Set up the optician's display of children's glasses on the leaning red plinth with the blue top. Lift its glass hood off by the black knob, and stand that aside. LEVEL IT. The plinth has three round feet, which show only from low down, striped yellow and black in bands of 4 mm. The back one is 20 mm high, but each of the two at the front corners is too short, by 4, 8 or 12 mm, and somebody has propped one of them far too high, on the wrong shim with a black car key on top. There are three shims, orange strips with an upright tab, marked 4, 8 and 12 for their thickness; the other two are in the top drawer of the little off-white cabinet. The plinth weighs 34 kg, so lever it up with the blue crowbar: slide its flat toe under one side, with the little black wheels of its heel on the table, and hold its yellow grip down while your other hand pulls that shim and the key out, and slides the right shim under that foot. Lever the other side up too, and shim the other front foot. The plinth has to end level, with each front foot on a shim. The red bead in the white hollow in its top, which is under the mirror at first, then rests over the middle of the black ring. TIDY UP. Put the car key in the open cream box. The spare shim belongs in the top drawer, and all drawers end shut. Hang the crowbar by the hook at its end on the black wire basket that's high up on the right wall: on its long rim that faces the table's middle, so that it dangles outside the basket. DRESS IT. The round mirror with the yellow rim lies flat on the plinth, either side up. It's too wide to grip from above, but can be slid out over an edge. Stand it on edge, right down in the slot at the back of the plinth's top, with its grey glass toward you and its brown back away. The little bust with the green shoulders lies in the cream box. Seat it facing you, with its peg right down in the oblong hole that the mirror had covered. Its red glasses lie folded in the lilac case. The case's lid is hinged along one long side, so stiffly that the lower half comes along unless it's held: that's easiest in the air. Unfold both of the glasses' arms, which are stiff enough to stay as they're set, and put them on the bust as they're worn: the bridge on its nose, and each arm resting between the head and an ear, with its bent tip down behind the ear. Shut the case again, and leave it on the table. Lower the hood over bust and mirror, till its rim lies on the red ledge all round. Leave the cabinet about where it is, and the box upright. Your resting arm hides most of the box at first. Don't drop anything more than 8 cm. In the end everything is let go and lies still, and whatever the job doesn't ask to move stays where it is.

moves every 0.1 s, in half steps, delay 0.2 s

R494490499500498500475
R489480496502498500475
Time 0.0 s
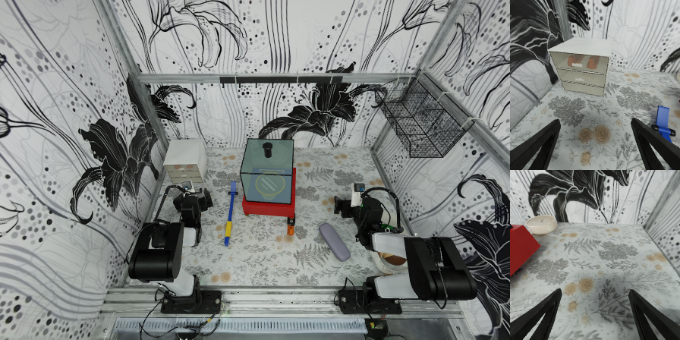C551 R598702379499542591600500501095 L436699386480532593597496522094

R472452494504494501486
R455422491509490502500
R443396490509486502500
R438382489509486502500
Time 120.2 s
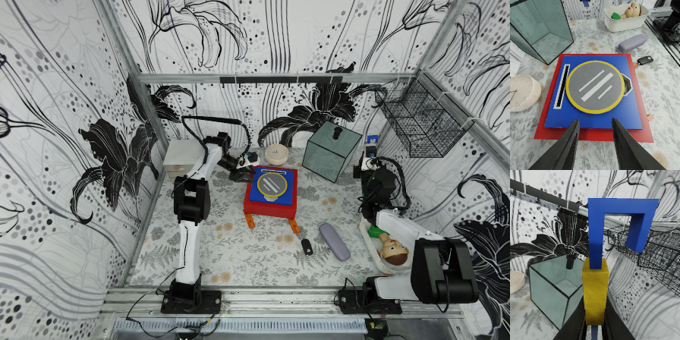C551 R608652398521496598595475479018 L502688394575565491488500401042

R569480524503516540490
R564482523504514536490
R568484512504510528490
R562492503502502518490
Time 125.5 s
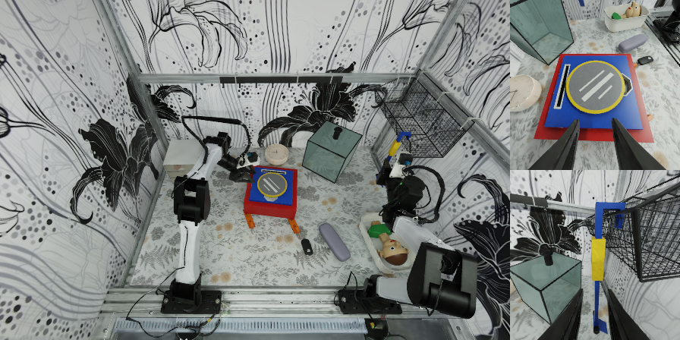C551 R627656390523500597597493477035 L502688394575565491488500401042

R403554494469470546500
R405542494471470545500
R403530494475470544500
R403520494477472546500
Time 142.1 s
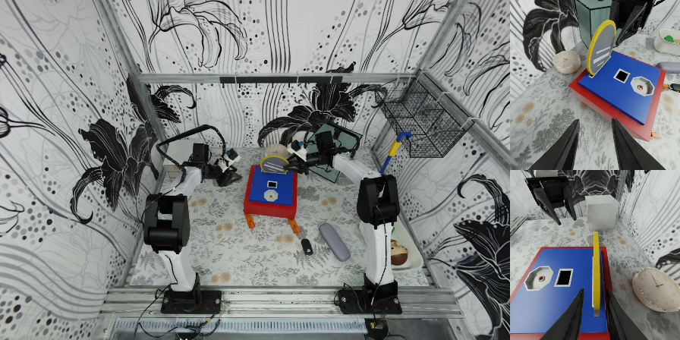C551 R534685409412544515517500599034 L486684397574557535545497411041

R546462486503498503500
R572458481
R583468466493508495522
R583482449483514489522
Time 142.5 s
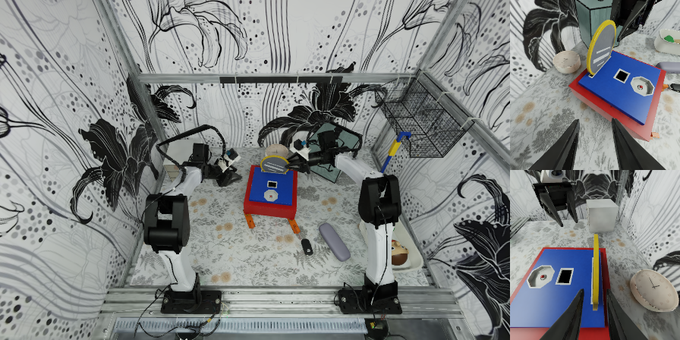C551 R537682409411542515516499599034 L486684397574557535545497411041

R562498448481514488512
R560510446478518482500
R564522447475524479500
R558524457475522481500
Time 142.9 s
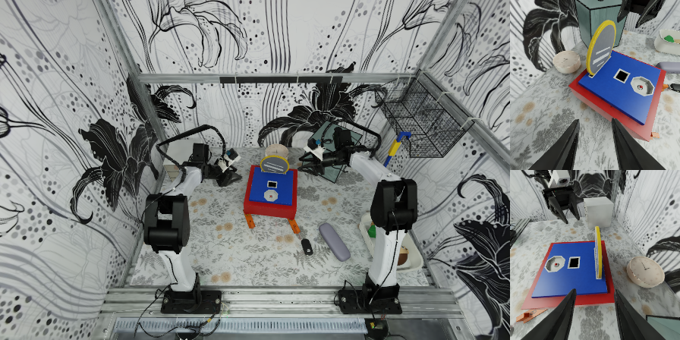C551 R548678404413545519522502598055 L486684397574557535545497411041

R565522458475526479500
R568522455473528477500
R560524456473524479500
R566522453473526477500
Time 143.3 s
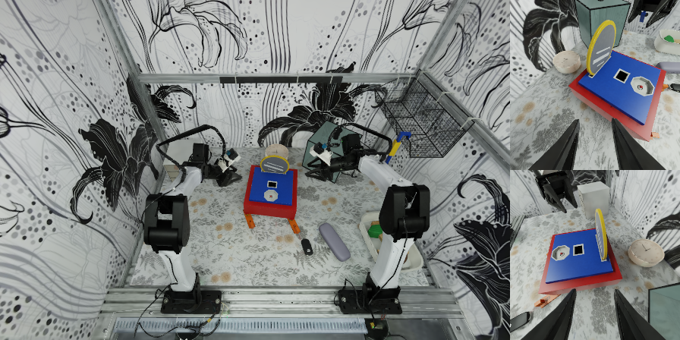C551 R556680398418553522531507595055 L486684397574557535545497411041

R569524450471528478500
R561526452471526480500
R567524451471528480500
R571526448471530478500
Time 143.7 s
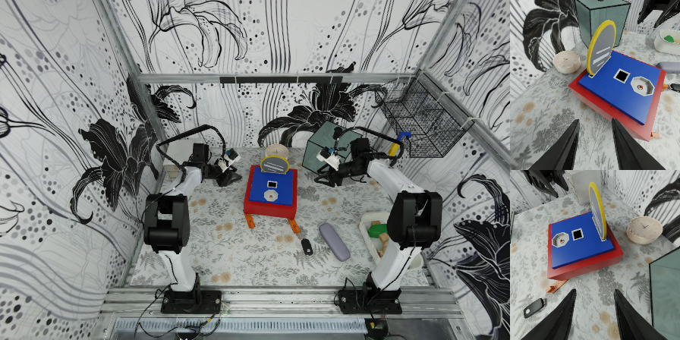C551 R565682391427563525542513590055 L486684397574557535545497411041

R561526450471526480500
R564524447471526478500
R568526445469528478500
R560526448471526480500
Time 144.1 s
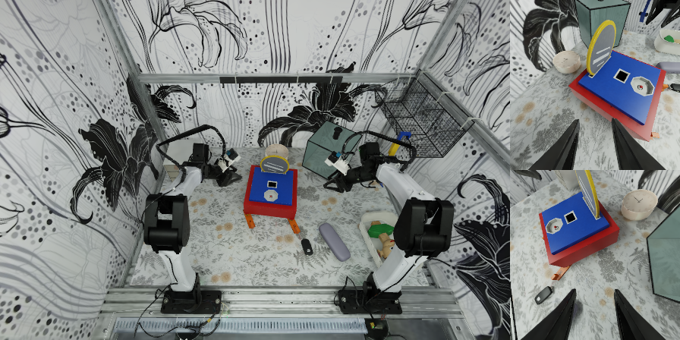C551 R576684385437573527556518581055 L486684397574557535545497411041

R567526443469528480500
R569526438469528478500
R560524444471524480500
R565524439469526478500
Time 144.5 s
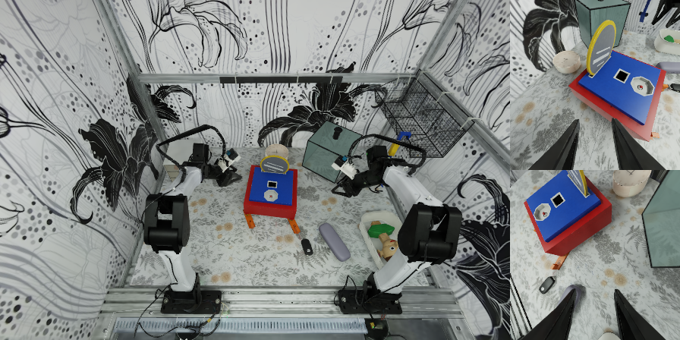C551 R584686379447581526567520572055 L486684397574557535545497411041

R568524436469528478500
R561524440472526482500
R566522437469528480500
R568522434469528478500
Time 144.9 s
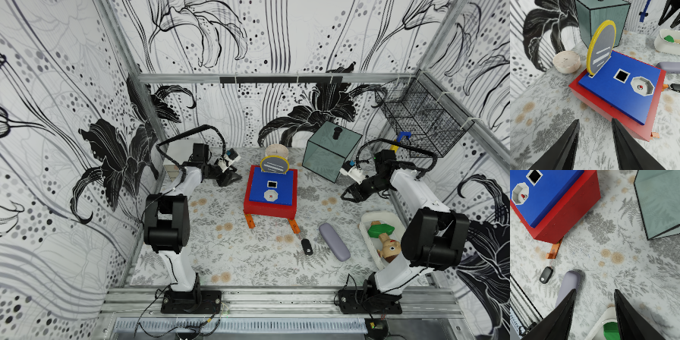C551 R594689372458588523576520561055 L486684397574557535545497411041

R559520440471524480500
R561522434469526480500
R565522431467528478500
R558520436470524482500
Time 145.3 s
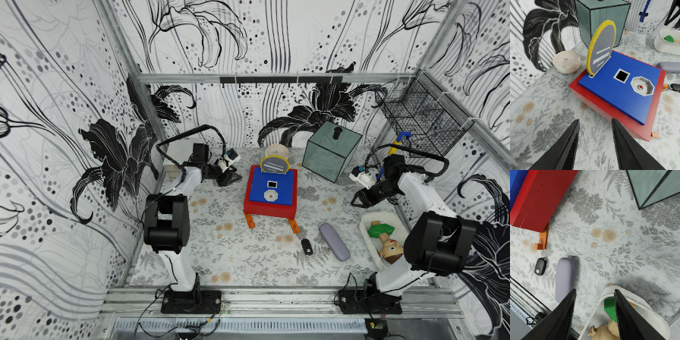C551 R603691366469593519585519550055 L486684397574557535545497411041

R563520433469526480500
R565520429467528478500
R556518435471524480500
R557516433469524480500
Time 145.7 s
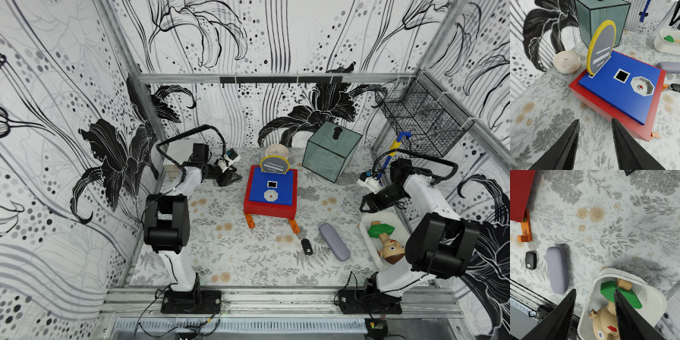C551 R610693360477596513591516539055 L486684397574557535545497411041

R555514433471524480500
R557514433472524482500
R539512445474518485500
R532508450477514489500
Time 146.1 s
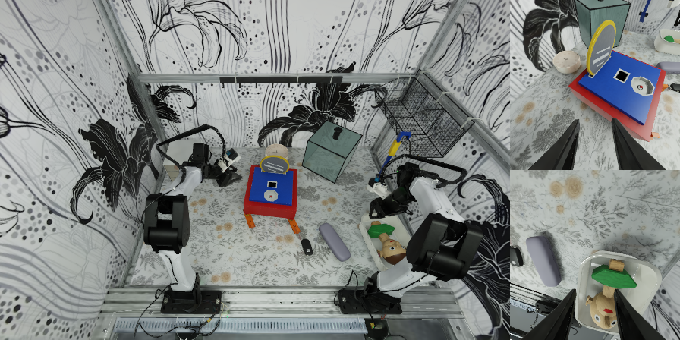C551 R620696353488599505596510525055 L486684397574557535545497411041

R527508455479514488500
R527508455479514490500
R525508456479512490500
R522506459480510492500
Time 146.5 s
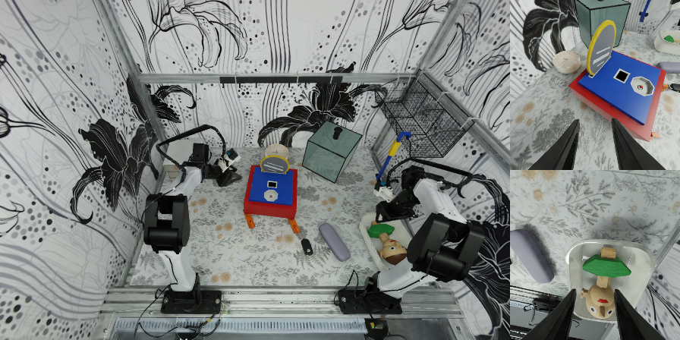C551 R625697349494600500598506518055 L486684397574557535545497411041

R518508461480510494500
R516508462481510496500
R516508462481510496500
R514510462481510496500
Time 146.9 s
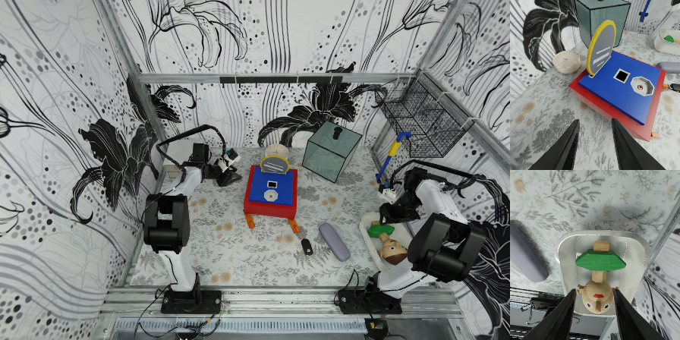C551 R628697347498600497599503514055 L486684397574557535545497411041

R509510465483508497500
R503510469483506497500
R502508471485504499500
R501506475485504499500
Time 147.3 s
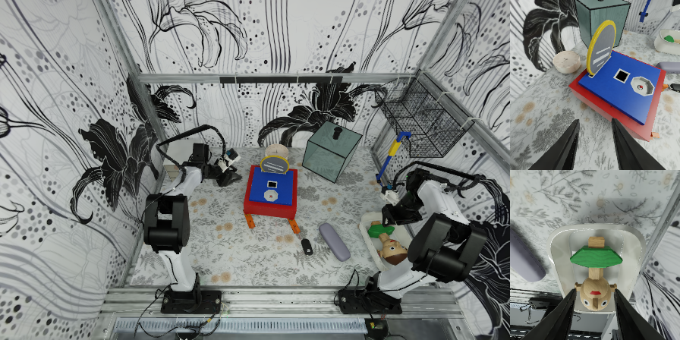C551 R630697345500600495599501511055 L486684397574557535545497411041

R501506475486502501500
R501506475486502501500
R500506480488502501500
R501506484490502500500
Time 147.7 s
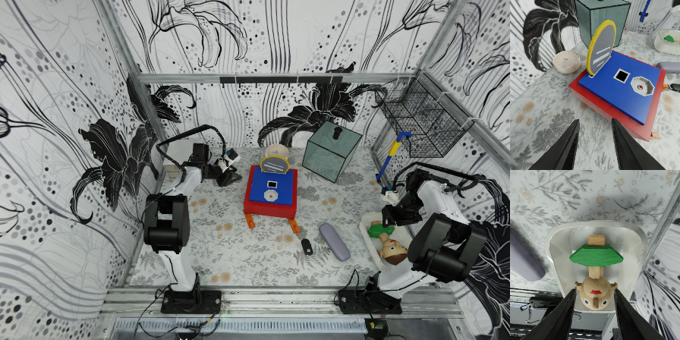C551 R630697344500600493599501510055 L486684397574557535545497411041

R500506490494502501500
R499504494
hold
hold
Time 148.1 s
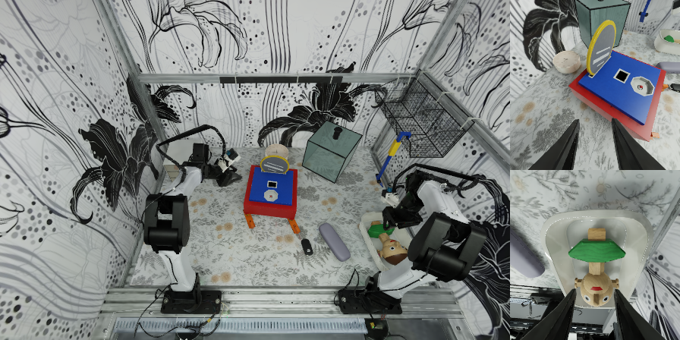C551 R631698342500599489600501509055 L486684397574557535545497411041

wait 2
R500518500
R502534500502498502500
R504554499506498501500
R508562507510496500500
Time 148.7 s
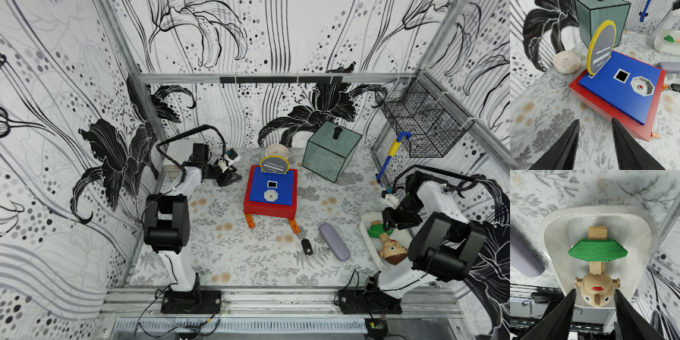C551 R630699341499599488600502509055 L486684397574557535545497411041

R511564512514494499500
R512562518516492501500
R511558522516492501500
R509556523516492501500
